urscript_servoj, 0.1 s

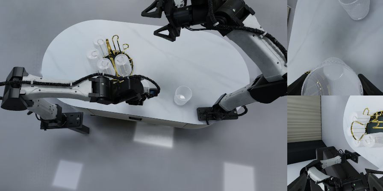R joints 45 83 102 -47 -27 71, 228 -65 406, 23 87 -43, -2 -44 -90, 93. L joints -87 95 72 -30 -24 20, 95 -24 161, 45 -53 -72, -85 -1 -52, 78. Camera -196 -29 854, 35 0 -94, -4 -100 -2
servoj([0.7844, 1.4525, 1.7743, -0.8252, -0.4685, 1.2322]) # right
rq_move(1) # right
servoj([-1.5109, 1.6563, 1.2542, -0.5153, -0.4234, 0.3546]) # left
rq_move(44) # left

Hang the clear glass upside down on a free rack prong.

rq_move(0) # right
servoj([-1.5225, 1.5763, 1.2413, -0.4292, -0.4894, 0.4095]) # left
rq_move(63) # left
